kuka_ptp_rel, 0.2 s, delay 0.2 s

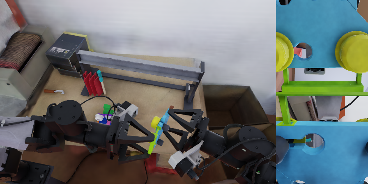R joints 52 58 22 36 -17 -81, 169 -90 239, 35 94 -1, 17 -6 98, 81. L joints -72 80 45 33 20 -100, 84 -37 269, -4 -100 -5, 18 -5 98, 79. Camera -49 -39 673, 57 10 -81, 17 -99 0

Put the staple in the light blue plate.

R: PTP_REL {A1 0.03, A2 0.14, A3 0.13, A4 0.02, A5 -0.13, A6 -0.01}
R: GRIP(66.3)
L: PTP_REL {A1 2.35, A2 1.85, A3 0.90, A4 -0.14, A5 -0.29, A6 0.11}
L: GRIP(66.0)
